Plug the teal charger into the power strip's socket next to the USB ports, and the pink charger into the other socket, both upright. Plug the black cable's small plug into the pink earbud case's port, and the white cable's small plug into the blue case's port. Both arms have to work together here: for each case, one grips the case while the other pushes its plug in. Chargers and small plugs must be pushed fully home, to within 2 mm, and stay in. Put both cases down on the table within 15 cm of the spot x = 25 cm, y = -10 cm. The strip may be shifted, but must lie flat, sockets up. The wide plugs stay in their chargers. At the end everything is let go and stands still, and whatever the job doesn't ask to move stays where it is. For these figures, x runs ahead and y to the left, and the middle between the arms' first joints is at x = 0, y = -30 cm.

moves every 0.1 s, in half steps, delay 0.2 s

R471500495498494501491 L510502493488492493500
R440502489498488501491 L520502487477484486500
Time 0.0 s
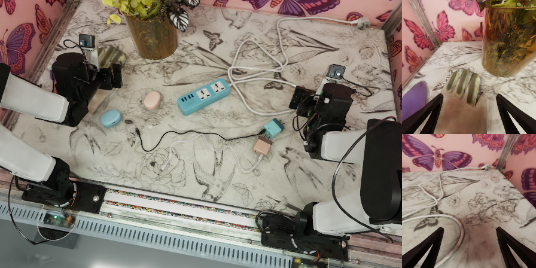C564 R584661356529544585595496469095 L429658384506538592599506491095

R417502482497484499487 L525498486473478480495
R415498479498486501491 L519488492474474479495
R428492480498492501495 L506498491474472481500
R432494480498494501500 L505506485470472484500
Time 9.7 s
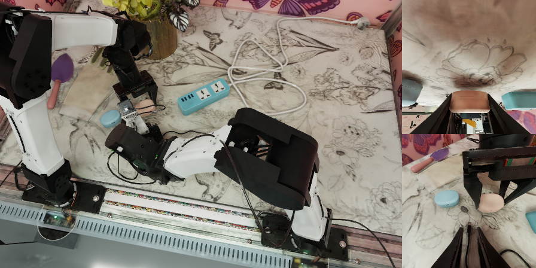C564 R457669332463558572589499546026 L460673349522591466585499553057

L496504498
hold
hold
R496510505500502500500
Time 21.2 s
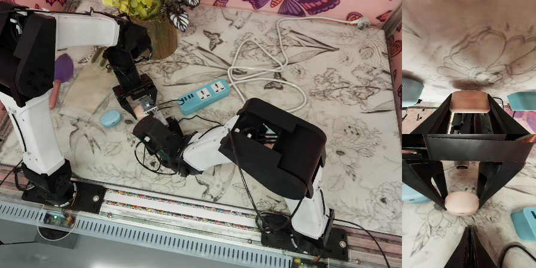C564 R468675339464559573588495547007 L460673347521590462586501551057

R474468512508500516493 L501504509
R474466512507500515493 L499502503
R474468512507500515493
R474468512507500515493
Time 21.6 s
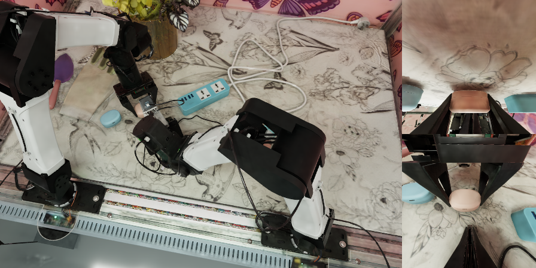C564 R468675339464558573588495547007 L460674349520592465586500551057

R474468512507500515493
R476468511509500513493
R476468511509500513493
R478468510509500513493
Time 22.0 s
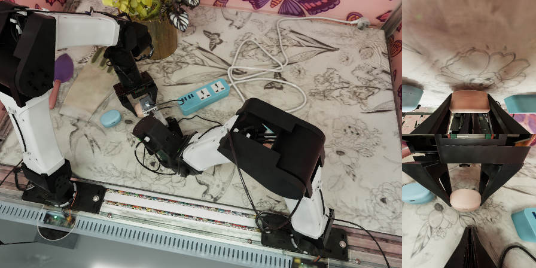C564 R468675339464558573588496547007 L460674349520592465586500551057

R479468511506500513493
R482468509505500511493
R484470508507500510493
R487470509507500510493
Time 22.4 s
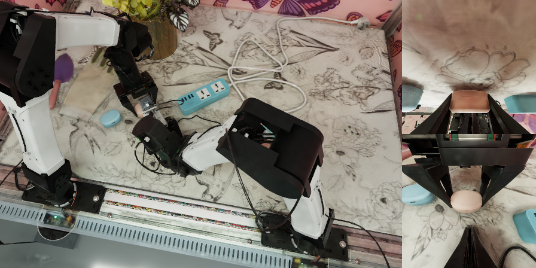C564 R467675339462557573588497548007 L460674349520592465586500550057

R489470509507502510493
R489472509507502510493
R488472508505502508493
R491474508505502508493
R495480508504502507493
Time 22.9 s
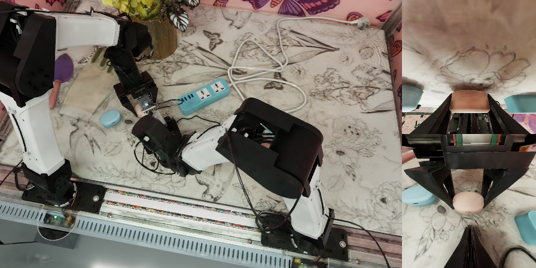C564 R466674340461556573588498548007 L460674349520592465586500550057

R500486504
R501490502
R503492501
R503494501
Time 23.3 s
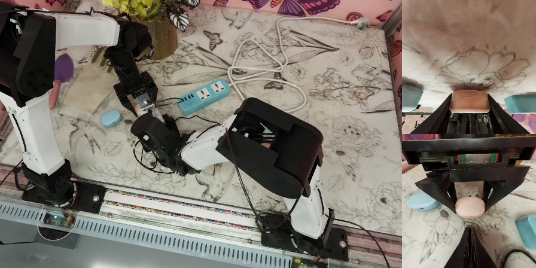C564 R465672340460554574588500548007 L460674349520592465586500550057

R503494501
R503494501
R503496501
R504498500
hold
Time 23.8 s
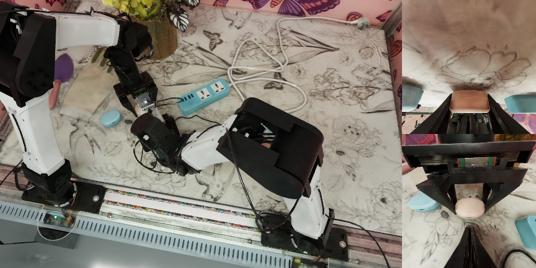C564 R465672341460554574588500548007 L460674349520592465586500550057

R503502498
R503504498
R503504498
R503506498
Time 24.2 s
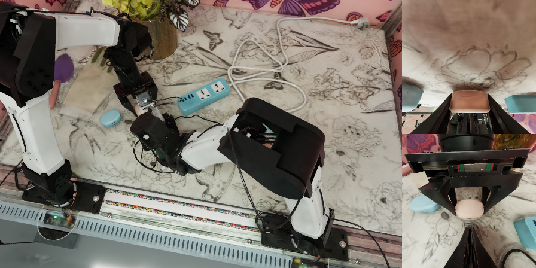C564 R465671341460554574588500547007 L460674349520591465586500551057

R500502500
R496496505
R494494509
R490494511
R489494512
R487494513
R490498511
R492502510
R494506506
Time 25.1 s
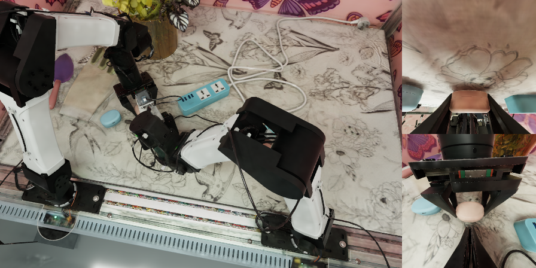C564 R464670342460553575588501547007 L460674349520591465586500551057

R494506506
R494506506
R494506506
R496508505
R496508505
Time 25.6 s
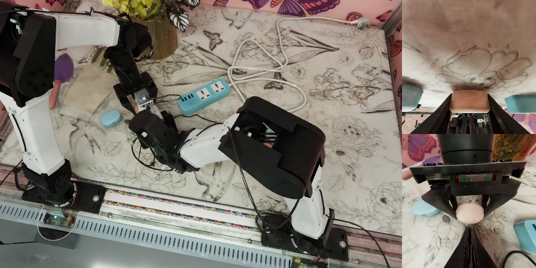C564 R464670342460553575588500547007 L460674349520591465586500551057

R495506503
R495506503
R496504500
R496504498
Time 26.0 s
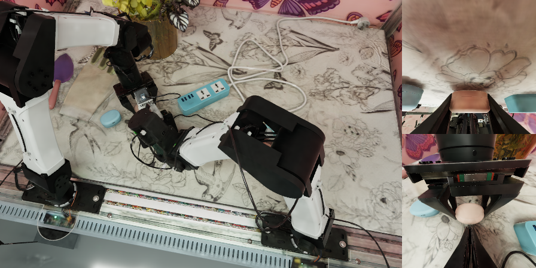C564 R463670343460554574588500547007 L460674349520591465586500551057

R498504497
R498504497
R499504498
hold
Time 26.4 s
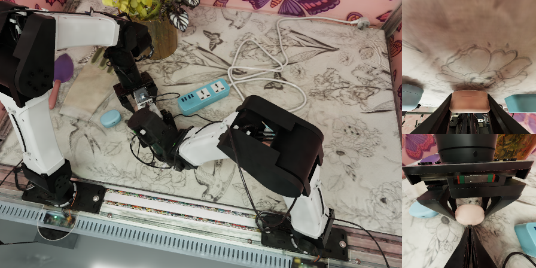C564 R463670343460554574588500547007 L460674349520591465586500551057

hold
hold
hold
hold
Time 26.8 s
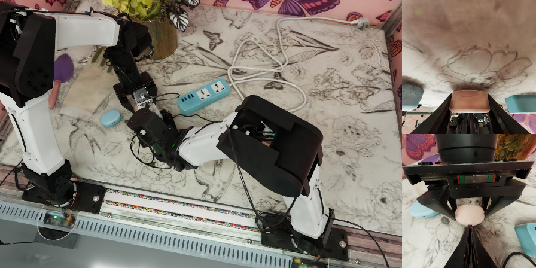C564 R463670343460553574588500547007 L460674349520592465586500550057

hold
R498500501 L502502499
R497500502 L501504497
R495498508500502500493 L501504494498500501490
R493494512 L500502493
R493490514 L502500489496500500490
R492488517502502503493 L504500483493500500490
R491484520503504505493 L504500481490500499490
R491482523504504507493 L505500478490500499490
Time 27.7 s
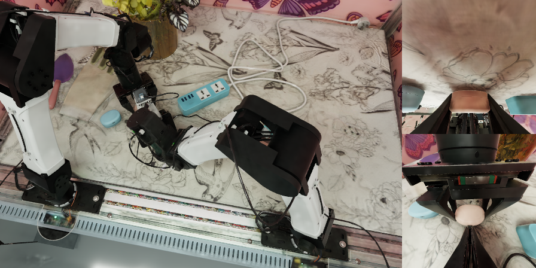C564 R463671343461554574588499547007 L459674349519592466586501550057

R490478525504504507493 L506498472487500499490
R489476526505504508493 L507498470486502500490
R490476525505502508493 L507498470486502500490
R491478520504502507493 L505498471486500500490
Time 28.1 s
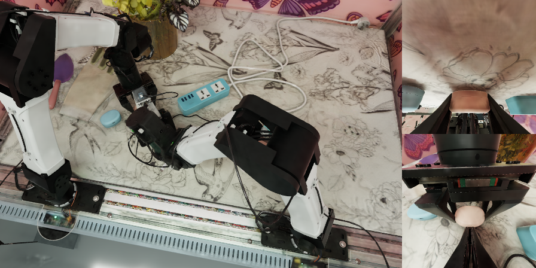C564 R462671344461554575588500547007 L459674349519592465586501550057

R491476520504502507493 L505498471486500500490
R491476520504502507493 L505498471486500500490
R491476520504502507493 L505498471486500500490
R493476522504504507493 L505498471486500500490
R493478519505504508493 L505498471487500499490
R493478519505504508493 L505498471487500499490
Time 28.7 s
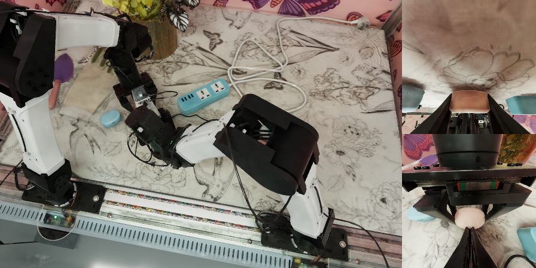C564 R462671344461554574588499547007 L459674349519592465586501550057

R493478519505502508494 L505498471487500499490
R493478519505502508494 L506498472487500499490
R493478519505502508494 L506498472487500499490
R493478519505502508494 L506498472487500499490
R493478519505502508494 L506498472487500499490
R497488509502502503494 L503500486493500500490
R500500500500500500494 L500500500500500500490
R500500500500500500514 L500500500500500500517
R501500502500500500513 L502500499500500500517
R501500502500500500511 L502500499500500500516
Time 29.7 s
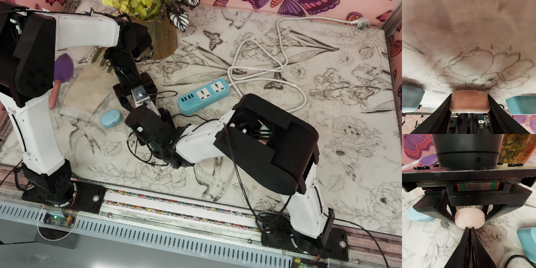C564 R462671344461554574588499547008 L459674349519592465586501550058

R505504497 L495504515507500503500
R505508492 L489506526511498502500
R506510491 L486508530512498504500
R506510491 L490508528512498504500
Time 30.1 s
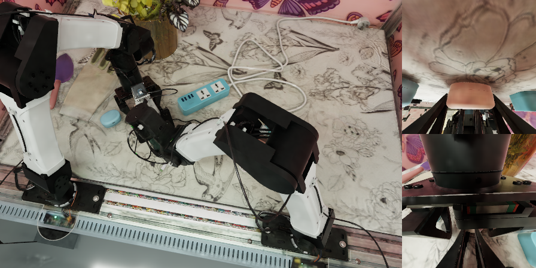C564 R461669346460552575588501547019 L461673345521589460587502549073

R506510491 L491508527512500504500
R510490486 L491484527509500503500
R514470484 L490460525506500501500
R518456476498492497500 L484438523504498500500
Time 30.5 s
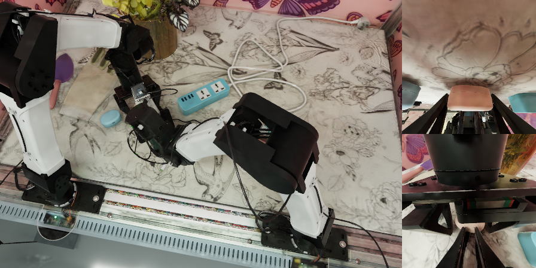C564 R462670346460553575588500547019 L460674347520591463587501549073

R516440470500482500500 L475426514
R513450465503470501500 L450440489500496500500
R509468466502464499500 L430454474499496498500
R507486470502464499500 L424470463497494499500
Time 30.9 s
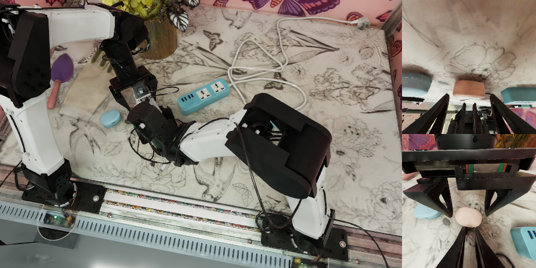C564 R463665342456554572585499552019 L457667351521592466585500552073

R504486473501462502500 L417482456496496500500
R500476474503460505500 L420486457497496499500
R495468474505460508500 L426486460
R494464473505456508500 L444500469499500498500
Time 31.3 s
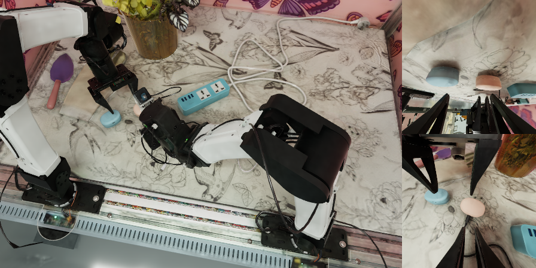C564 R466668338448559562575497566019 L444664346523591466581501558073

R495468467505450508500 L461516477
R498470463505444508500 L479518483
R499470458505442508500 L491510494
R497470454505440508500 L499500503505504497500
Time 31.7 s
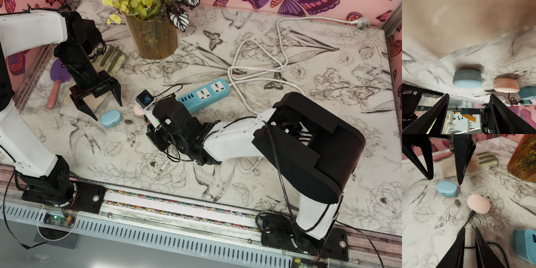C564 R467667335436559549560498580019 L436665341524591465580502560073

R496470450504438507500
R498474449504438507500
R505480445502436503500
R506484443499436503500
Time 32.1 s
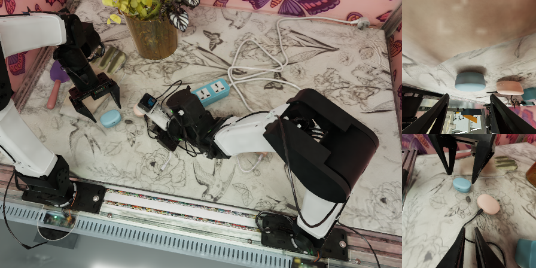C564 R468666332424557532538499593019 L436666342524591466580501559073

R507484441499436503500
R504478443500436504500
R503476446502436506500
R506482443500436504505
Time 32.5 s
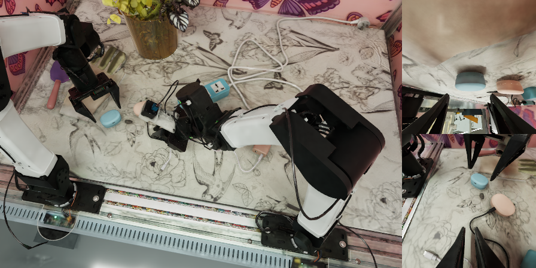C564 R470666326419558510511499599019 L435665342524591467581500559073

R510490441497436502505
R515500438494436499500
R518508436491438497500
R523510433491438497500
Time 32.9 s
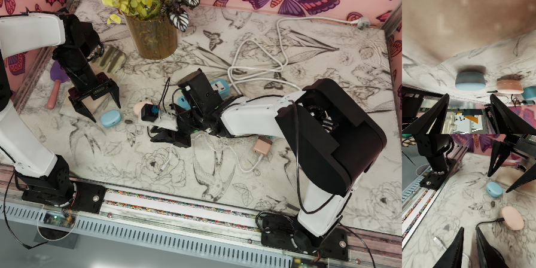C564 R469663323419557489483495598023 L435665342524591467581500559073

R526508433489438498500
R528504432489438498500
R529502431488440496500
R533500429486440497500
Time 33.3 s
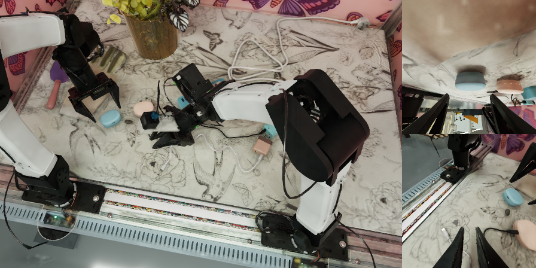C564 R470664318426559467456495590024 L435665342524591467581500559073

R534500428485440495500
R534500428482442495500
R535498429482446495500
R533492433482458495500
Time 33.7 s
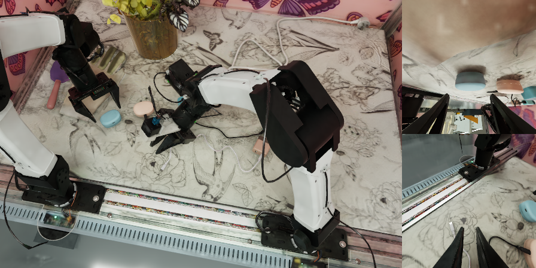C564 R472665315438561450433493574024 L435665342524591467581500559073

R530494440482470495500
R525498450482478495500
R520506461484484494500
R516510466484486494500
